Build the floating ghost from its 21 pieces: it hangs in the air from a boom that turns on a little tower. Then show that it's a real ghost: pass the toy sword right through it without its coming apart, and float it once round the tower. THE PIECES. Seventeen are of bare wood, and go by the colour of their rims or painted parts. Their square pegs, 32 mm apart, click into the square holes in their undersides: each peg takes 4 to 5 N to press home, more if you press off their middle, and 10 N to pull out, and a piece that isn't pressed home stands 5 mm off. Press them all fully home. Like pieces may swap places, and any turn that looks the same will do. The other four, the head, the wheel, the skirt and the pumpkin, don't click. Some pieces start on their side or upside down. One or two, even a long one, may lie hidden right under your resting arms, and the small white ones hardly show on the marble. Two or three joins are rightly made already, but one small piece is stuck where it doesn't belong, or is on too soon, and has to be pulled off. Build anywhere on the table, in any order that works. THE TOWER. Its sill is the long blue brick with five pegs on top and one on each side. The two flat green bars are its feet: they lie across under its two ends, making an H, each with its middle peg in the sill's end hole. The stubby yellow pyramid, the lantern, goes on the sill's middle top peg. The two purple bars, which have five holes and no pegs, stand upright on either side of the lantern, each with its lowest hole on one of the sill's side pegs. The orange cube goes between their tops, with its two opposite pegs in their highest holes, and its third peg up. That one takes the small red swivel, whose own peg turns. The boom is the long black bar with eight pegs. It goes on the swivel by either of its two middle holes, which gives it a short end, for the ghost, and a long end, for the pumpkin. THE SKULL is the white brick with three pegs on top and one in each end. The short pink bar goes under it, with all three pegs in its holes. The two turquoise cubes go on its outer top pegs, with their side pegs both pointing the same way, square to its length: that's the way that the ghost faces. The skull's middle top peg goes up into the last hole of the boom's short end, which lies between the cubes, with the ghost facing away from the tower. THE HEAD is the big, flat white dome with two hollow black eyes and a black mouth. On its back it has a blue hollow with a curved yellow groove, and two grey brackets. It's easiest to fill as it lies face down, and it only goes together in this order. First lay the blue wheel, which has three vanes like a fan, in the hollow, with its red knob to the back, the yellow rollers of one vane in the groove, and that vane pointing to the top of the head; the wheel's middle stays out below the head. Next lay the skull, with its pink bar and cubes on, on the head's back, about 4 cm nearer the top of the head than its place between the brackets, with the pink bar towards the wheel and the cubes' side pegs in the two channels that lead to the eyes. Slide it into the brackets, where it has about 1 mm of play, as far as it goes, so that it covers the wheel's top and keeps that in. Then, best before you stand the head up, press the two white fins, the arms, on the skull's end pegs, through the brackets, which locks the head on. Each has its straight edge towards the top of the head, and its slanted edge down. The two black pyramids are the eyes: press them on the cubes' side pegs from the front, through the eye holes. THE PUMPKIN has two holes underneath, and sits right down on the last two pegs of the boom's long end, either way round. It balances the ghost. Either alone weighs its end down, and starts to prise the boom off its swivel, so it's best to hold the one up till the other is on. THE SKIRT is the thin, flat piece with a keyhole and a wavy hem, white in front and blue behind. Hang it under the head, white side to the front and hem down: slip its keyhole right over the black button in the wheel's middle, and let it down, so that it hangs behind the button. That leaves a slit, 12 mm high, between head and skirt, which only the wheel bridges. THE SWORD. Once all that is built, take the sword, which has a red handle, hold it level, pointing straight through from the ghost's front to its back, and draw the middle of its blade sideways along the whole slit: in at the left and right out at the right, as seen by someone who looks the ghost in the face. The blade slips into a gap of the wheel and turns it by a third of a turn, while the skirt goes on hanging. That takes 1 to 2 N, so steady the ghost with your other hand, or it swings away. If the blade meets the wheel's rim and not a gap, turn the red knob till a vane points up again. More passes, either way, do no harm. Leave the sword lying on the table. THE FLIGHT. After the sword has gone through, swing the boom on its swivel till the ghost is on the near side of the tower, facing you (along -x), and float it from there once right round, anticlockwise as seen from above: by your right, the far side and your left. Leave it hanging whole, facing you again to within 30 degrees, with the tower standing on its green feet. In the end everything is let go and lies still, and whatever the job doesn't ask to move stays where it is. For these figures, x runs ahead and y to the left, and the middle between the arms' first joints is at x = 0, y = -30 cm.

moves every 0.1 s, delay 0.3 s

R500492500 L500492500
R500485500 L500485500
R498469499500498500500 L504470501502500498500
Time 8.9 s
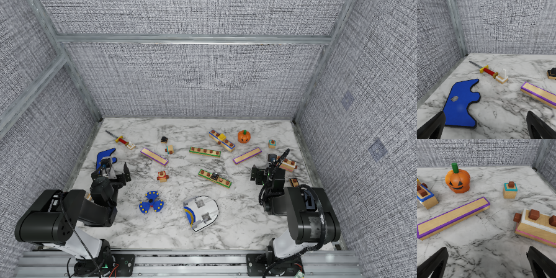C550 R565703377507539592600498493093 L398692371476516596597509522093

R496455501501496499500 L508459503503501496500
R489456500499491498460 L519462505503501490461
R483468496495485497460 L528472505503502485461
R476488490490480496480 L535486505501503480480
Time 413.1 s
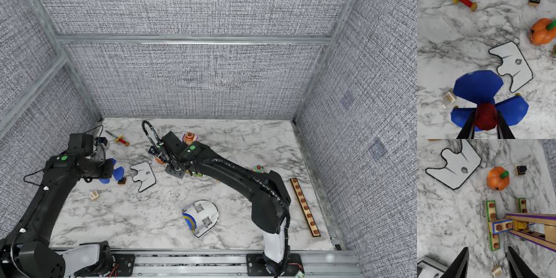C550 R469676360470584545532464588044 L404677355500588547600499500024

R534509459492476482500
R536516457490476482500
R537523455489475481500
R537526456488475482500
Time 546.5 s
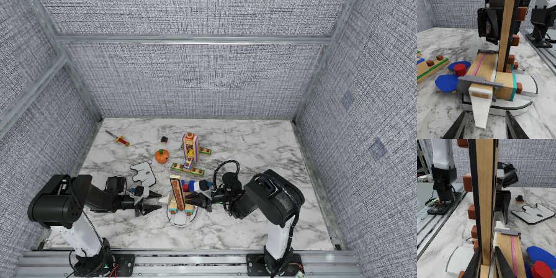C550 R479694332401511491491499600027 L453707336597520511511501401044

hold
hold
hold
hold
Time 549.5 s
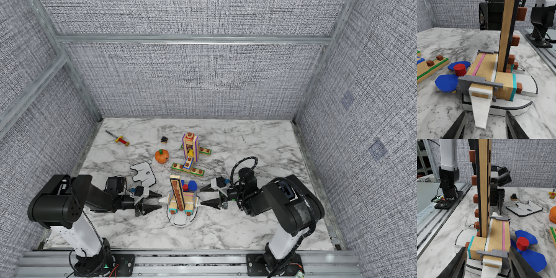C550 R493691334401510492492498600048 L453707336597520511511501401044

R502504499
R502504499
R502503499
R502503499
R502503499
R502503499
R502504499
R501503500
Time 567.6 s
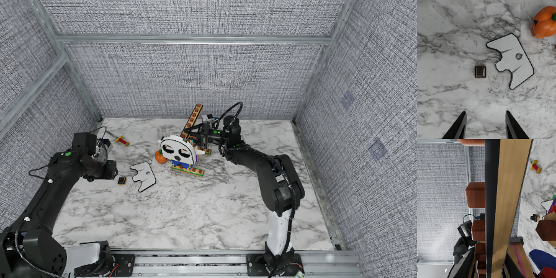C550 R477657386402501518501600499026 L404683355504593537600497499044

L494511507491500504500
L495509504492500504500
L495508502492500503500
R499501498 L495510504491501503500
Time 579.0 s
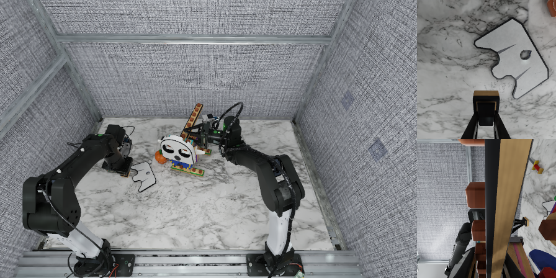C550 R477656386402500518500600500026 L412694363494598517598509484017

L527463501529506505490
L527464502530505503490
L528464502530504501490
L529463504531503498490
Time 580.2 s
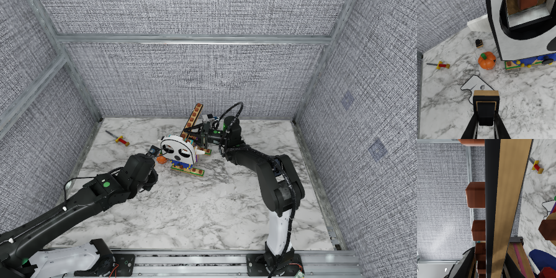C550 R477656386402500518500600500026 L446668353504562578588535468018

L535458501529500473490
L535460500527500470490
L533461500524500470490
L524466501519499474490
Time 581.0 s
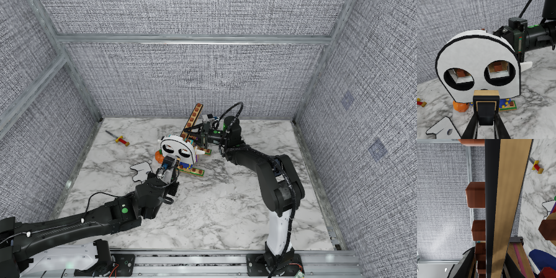C550 R477656386402500518500600500026 L470657350525521595594519471018

L506484502508500485490
L503486504507499487490
L502490505506499489490
L502494505506500490490
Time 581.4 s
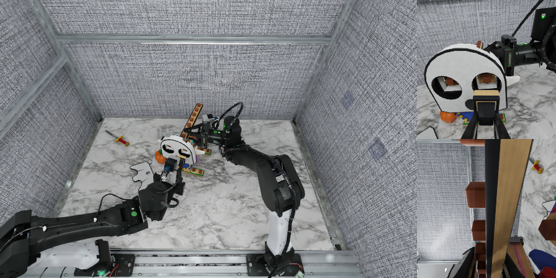C550 R477656386402500518500600500026 L475655350528511596595510471018

L500493503505500491490
L498493504504500492490
L497492506504500493490
L497492505504500493490
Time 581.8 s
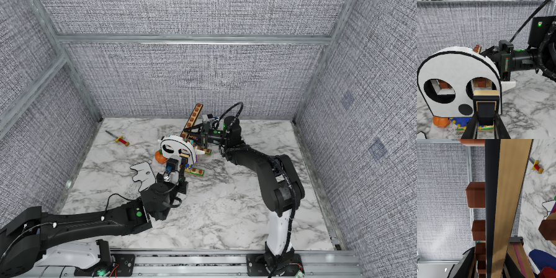C550 R477656386402500518500600500026 L478655351528507596596506472018

L498493503504500494490
L498492501503501494490
L498492500503501494490
L498492500503501495490
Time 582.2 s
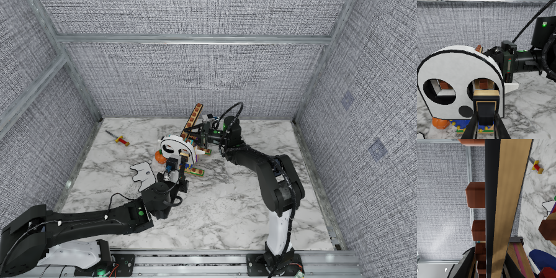C550 R477656386402500518500600500026 L477656353527506596596505473018

L498492500503501495490
L498492500503501495490
L498492500503501495490
L498492500503501495490
L498493500503501495490
L498493500502501496490
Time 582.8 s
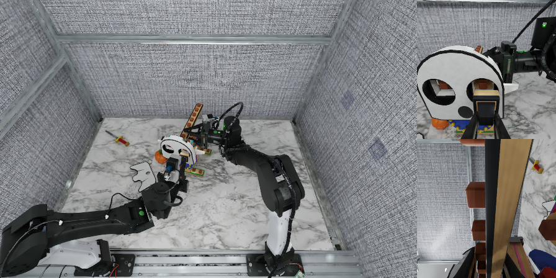C550 R477656386402500518500600500026 L477656353527505596596505473018

L499493500502501497490
L499494499502501497490
L499494499501501497490
L499495499
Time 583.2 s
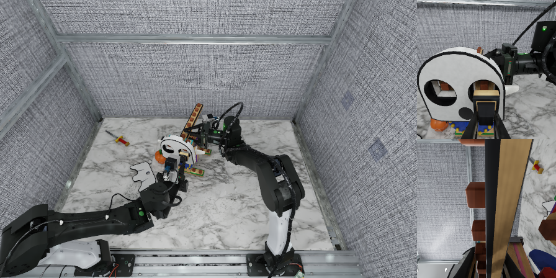C550 R477656386402500518500600500026 L477655353527503596596503473018

L499495499
L499495499
L499495499
L499495499
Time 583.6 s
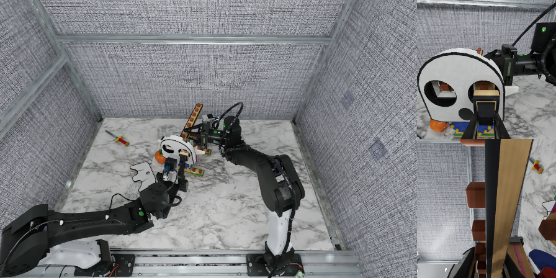C550 R477656386402500518500600500026 L477655353527503596596503473018

L499495499
L499495499
L499496500
hold
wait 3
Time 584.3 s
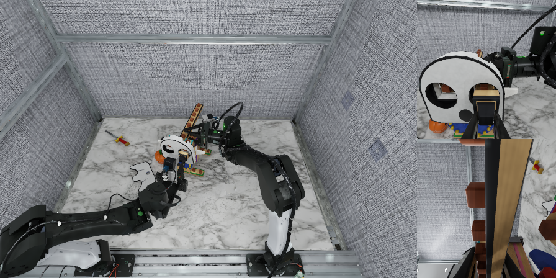C550 R477656386402500518500600500026 L477654353528502596596502472018

L500502501
L499504501499501500490
L499505502
L499506502
L500503502
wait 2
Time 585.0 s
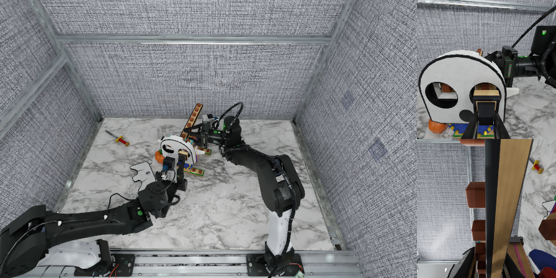C550 R477656386402500518500600500026 L476654353528502596596501472017

hold
hold
hold
L501500502
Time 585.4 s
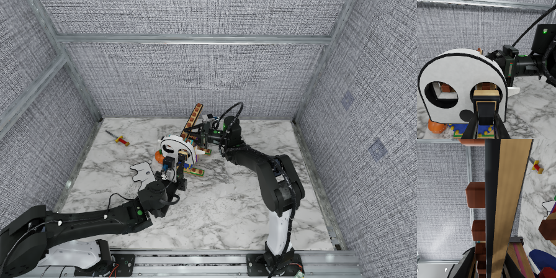C550 R477656386402500518500600500026 L476655354529503596596501471017

L502500504
L503500506499500499490
L504501507
L504500505
L504498503
L504497502
L504497502
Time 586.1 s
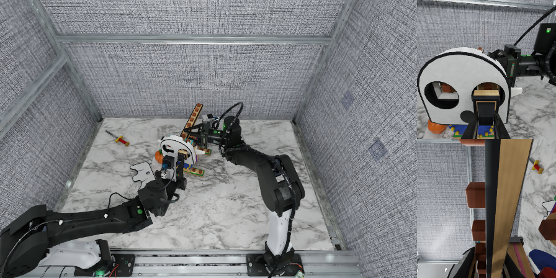C550 R477656386402500518500600500026 L476655355528503596596500472017

L504496502
L504496502
L504497502
L504497502
L504497502
L504497502
L504497502
L504496502
L503497501
L501498501
hold
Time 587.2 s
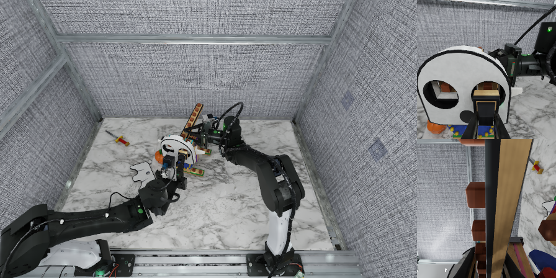C550 R477656386402500518500600500026 L476656355529503596596500471017

hold
L501500501500500501490
L502500502
L502500503
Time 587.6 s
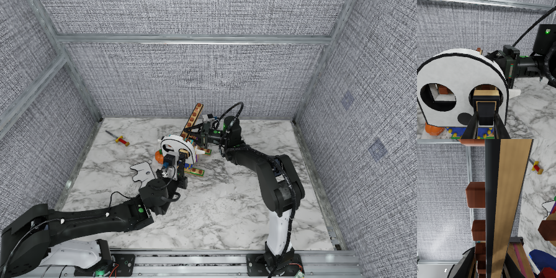C550 R477656386402500518500600500026 L477655356529503596596499471017

L501500504
L500499502
hold
L501498500
L501498500
hold
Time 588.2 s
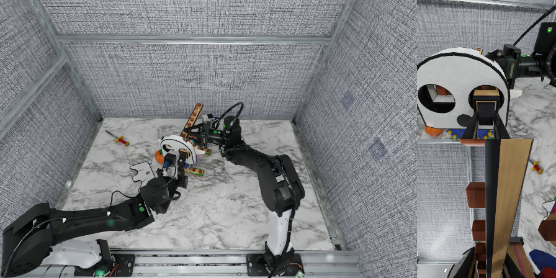C550 R477656386402500518500600500026 L477655357529503596596500471017

hold
hold
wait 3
L501502501
L501501501500500502490
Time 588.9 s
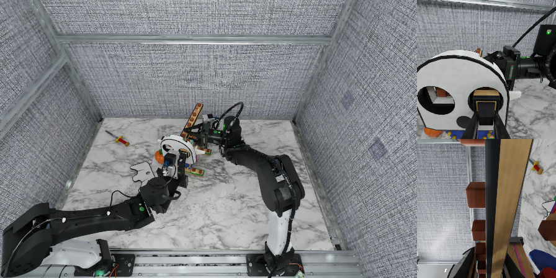C550 R477656386402500518500600500026 L477655357529503596596499471017

L500500502
L500499503
L501499505
L501500506
L502501506
L501501504
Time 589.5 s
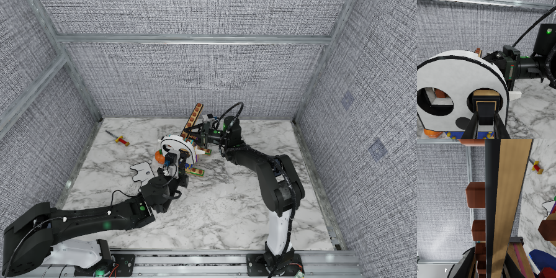C550 R477656386402500518500600500026 L478655357529503596596500471017

L501501503
hold
hold
hold
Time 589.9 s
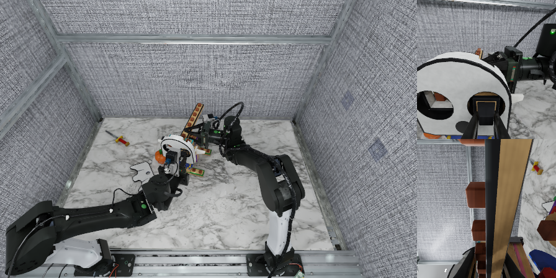C550 R477656387402500518500600500026 L478655359529504596596500471017

L502501504
L503500508500501500490
R496500492500496500490 L502500508
R492499484501492500490 L501500506
R487499475501488500490 L499500506500499499490
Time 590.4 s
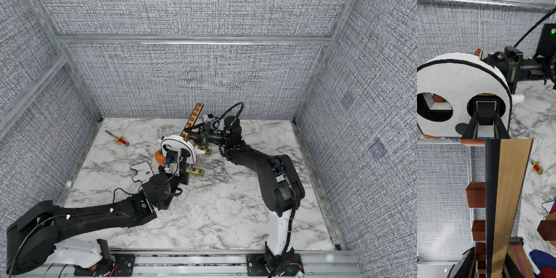C550 R477656387402500518500600500026 L478655360529503596596500471017

R484498467501484500490 L498499506
R481498460501481500490 L497499507
R478498454502479500490 L495499507500498499490
R477497452502477500490 L496500507501497499490
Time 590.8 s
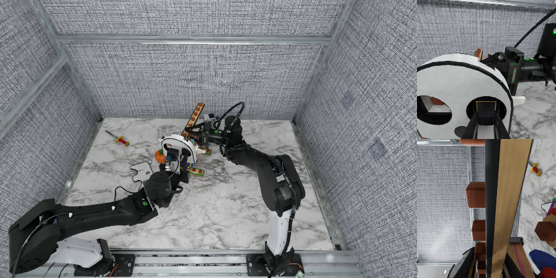C550 R478656387402500519500600500026 L479655361530504595595500470017

R476497448502476500490 L496500507501496499490
R476497449502476500490 L496500507502496499490
R476497448502476500490 L496501506503496499490
R476497448502476500490 L494501507502498499490
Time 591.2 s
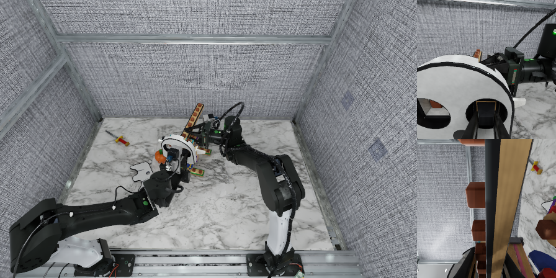C550 R478656387402500518500600500026 L479655361530503595596500470017

R475497448502475500490 L492500507502500499490
R474497447501475500490 L492499507500501500490
R474497447501475500490 L492497506498500500490
R474497447501475500490 L493498505
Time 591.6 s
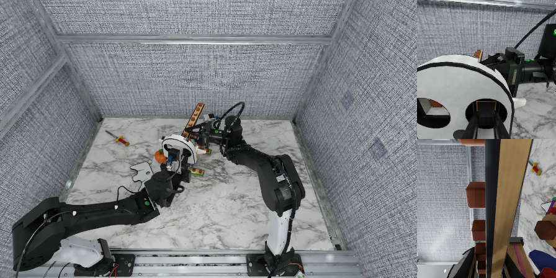C550 R478656387402500519500600501026 L479655362529502596596500471017

R474497447501475500490 L494498505
R477497452502477500490 L495499505499497499490
R480497456501479500490 L496499504500497499490
R484498465501484500490 L497499502
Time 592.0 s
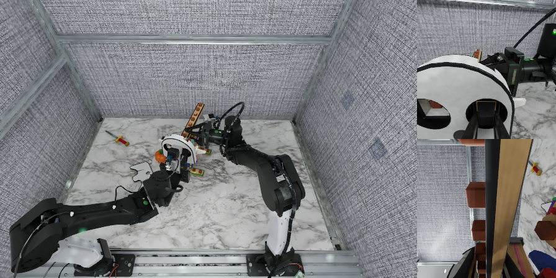C550 R478656387402500519500600500026 L479655362531503595595501469017

R488498474501488500490 L498500501500498500490
R487498474501488500490 L498500501
R491498481501491500490 L499499500
R493499486501494500490 L499500499
R495499491500496500490 L499500498
R495499491501496500490 L499500498500499499490
R497499494500498500490 L500500498
R498499497501499500490
R499499500500500500490 L500500498
R501499502500501500490 L499500498500500500490
R502499505500503500490 L499500497
R503499508500504500490 L500500497
R503499507500504500490 L500500496
R502499506501503500490 L499500497
R501499506501503500490 L499500497
R501499505501503500490 L499500497
R501499505 L499500497
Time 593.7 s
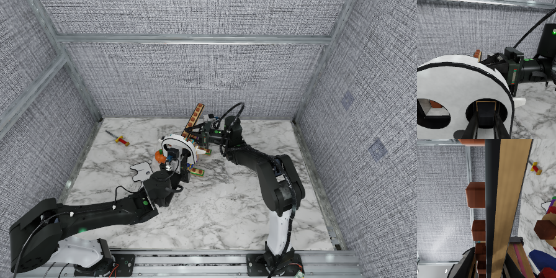C550 R478656387402500519500600500026 L479655362530503595595501470017

R501499505501503500490 L499500497
R501499505501503500490 L499500497
R501499505501503500490 L499500498
R501499505501503500490 L499500498
R501499505501503500490 L499500498
R501499505 L499500498
R501499505 L500500498
R501499505 L500500498
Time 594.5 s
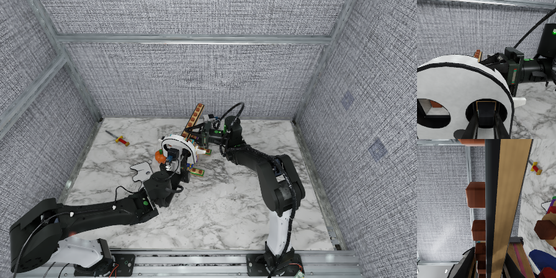C550 R478656387402500519500600499026 L479655361530503595595501470017

R501499505 L500500498
R501499505 L500500498
R502499505 L500500498
R502499504 L500500498
R501499504 L500500498
R502499504 L500500498
R502499504 L500500498
R502499504
R502499504
R502499505
R502499505
R503499505
R503499505
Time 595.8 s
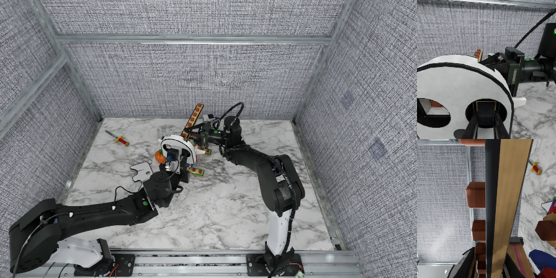C550 R477656387402500519500600500026 L478655361529504596596501471017

R503500505
R503499505
R503499505 L500499500
R503500505 L500499500500500500514
R503499505 L500499500500500500506
R503500505
L498501503
R497500493499495500490 L497503503
R496500490499493500490 L496503502
R495500489499493501490 L492502493
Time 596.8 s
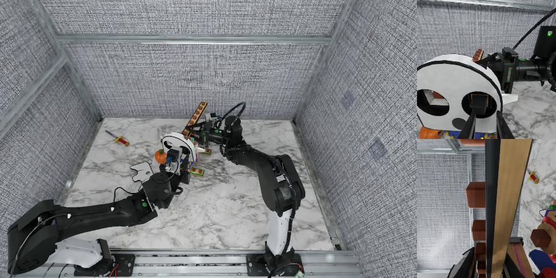C550 R479656390403500526500600501026 L479654360531503595595500469023

R495499489499493501490 L489501483
R495499489499492501490 L485489483499497502500
R495499487499492501490 L481478488498495503500
R493499485499491501490 L480470503496493506519
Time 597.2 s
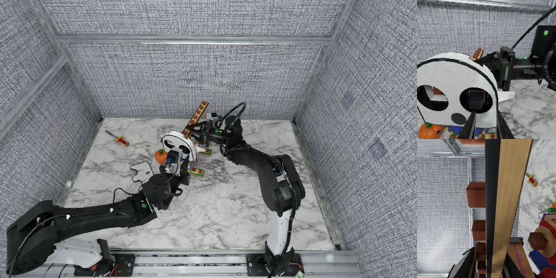C550 R479656391404500528501600501026 L480654358533503594594500467023

R492499483499490501490 L482464515495493507519
R491499482499489501490 L485461521494493508510
R492499482499490501490 L487479519494494508500
R492499482499490501490 L488484519493496510500
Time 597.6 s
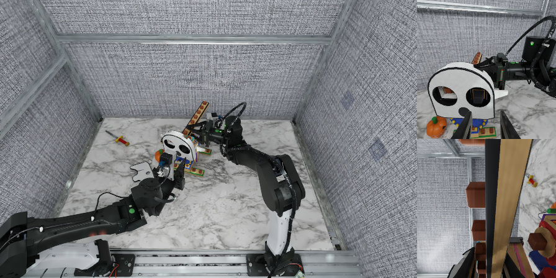C550 R479656391404500528501600501026 L477646352534503594594501466036

R491499481499489501490 L487485523491497511500
R491499480500489501490 L484474529491497510500
R491499479500489501490 L489480523492497508500
R491499480499489500490 L490490525490498510500
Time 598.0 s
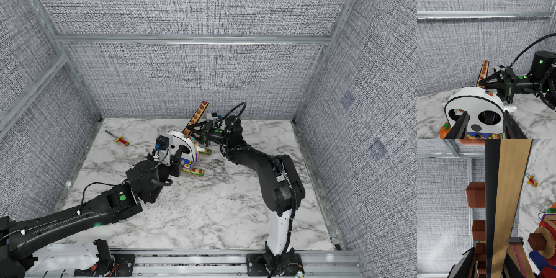C550 R479656391404500528501600501026 L473635357530508595595505470041

R491499480499489500490 L489497530486498513500
R492499480499489501490 L484492539485497513500
R492498480499489501490 L487494529488498510500
R492498480499489501490 L486503528486498510500
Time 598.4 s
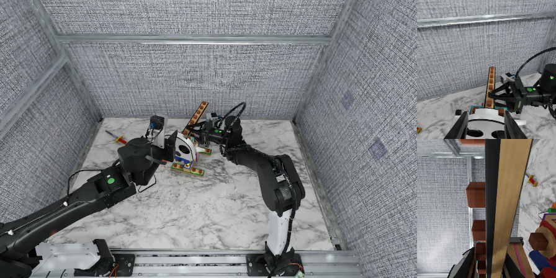C550 R479657391404500528501600502026 L469624363527515595595508471041

R492498480499489501490 L484512532483498511500
R492498480499489501490 L480511541482496512500
R492498480500489501490 L478520541481496510500
R493498482500490501490 L479528538480497509500
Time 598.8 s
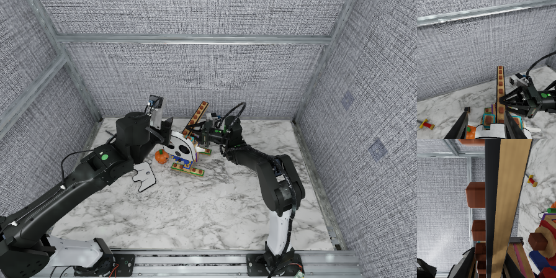C550 R479657391404500528501600502026 L465619373524527593595512472041

R495498486500492501490 L479535536480497508500
R498498489500494501490 L480539535481497507500
R498498491500494501490 L481542532482497506500
R498498491500495501490 L482543531483496504500
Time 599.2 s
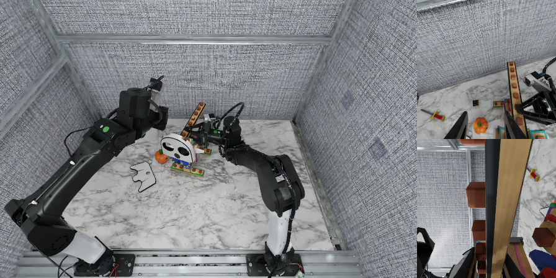C550 R477657389403500523500600501026 L459621385518543589595514474041

R498498491500495501490 L485532523488497503500
R499498491500495501490 L485532522489496502500
R498498491500495500490 L485533523490496501500
R498498491501495500490 L483538528489495501500
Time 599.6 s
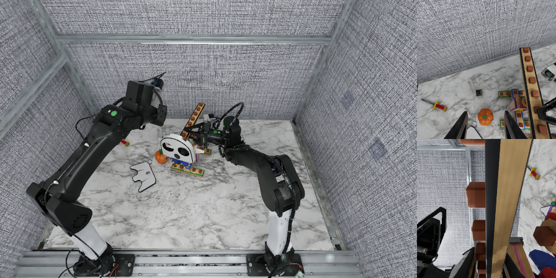C550 R477657388403500523500600501026 L455633395514558580595514473041

R498498491501495500490 L484533525491495501500
R499498491501495500490 L485536524491494501500
R498498491501495500490 L485536523492494500500
R498498491501495500490 L484539525491494499500
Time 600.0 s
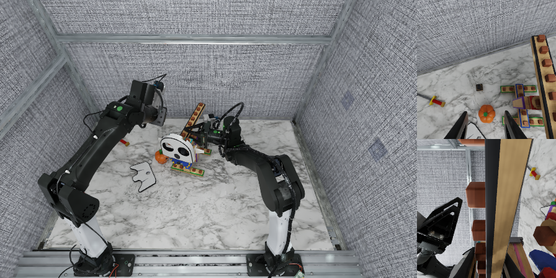C550 R477657388403500523500600501026 L452642400512566574596513473041

R498498491501495500490 L484534523493494499500
R498498491501495500490 L485536523493494499500
R498498491501495500490 L486537523494494498500
R499498492500496501490 L485543526493493498500
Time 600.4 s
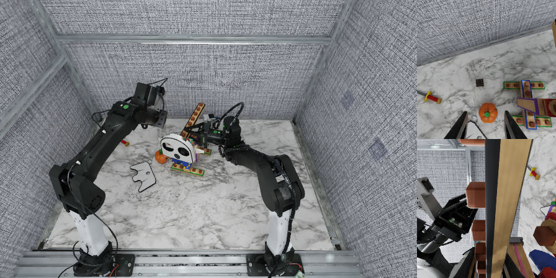C550 R477657388403500523500600501026 L450653404510573568596511474041

R499498494500497501490 L485539523494494499500
R500498496 L485543522493494499500
R500499497 L486544522493494498500
R500499498 L485550523493493498500
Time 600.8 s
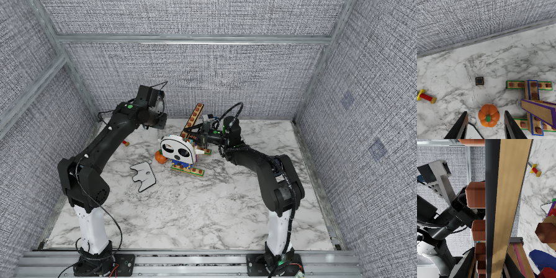C550 R477656387402500520500600501026 L448663409510577563597508476041

L485544520494493499500
L485546518494494499500
L485547518494494499500
L485546518494494499500
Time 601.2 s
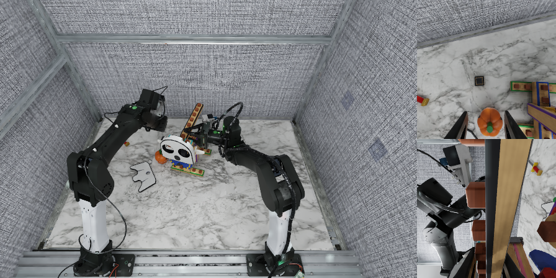C550 R477656387402500519500600501026 L446673413509581558597505478041

L484549516494494499500
L485546513494494499500
L486538511496495499500
L487534511497495500500
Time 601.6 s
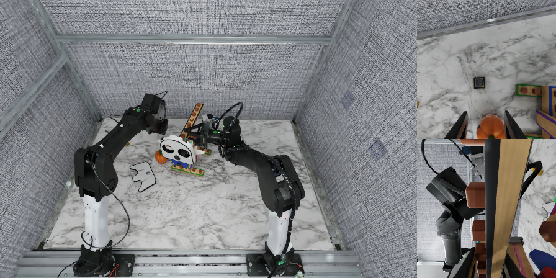C550 R477656386402499519500600501026 L445683417509583555598503479041

L487533510497495500500
L487532510496495500500
L486531508496495500500
L485530507496495500500
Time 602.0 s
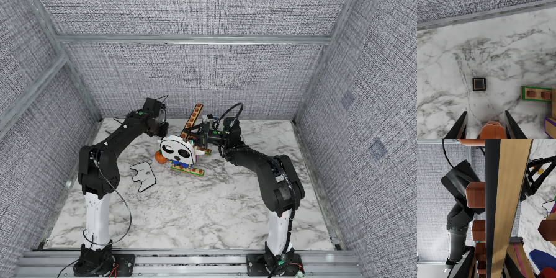C550 R477656386402499518499600501026 L444690418510584553598501480041

L486525506497495500500
L486525506496495501500
L486527506496495501500
L486529506496495501500
